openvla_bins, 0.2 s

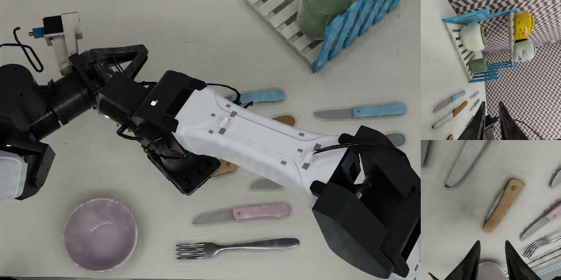R -40 49 831, 2 36 93, 69 67 -27, 35. L -103 -122 771, 80 -55 24, 13 -23 -97, 20. Camera 853, -1 -32 -95

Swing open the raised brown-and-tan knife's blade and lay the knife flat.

125 130 131 128 130 131 97 128 128 128 128 128 128 54
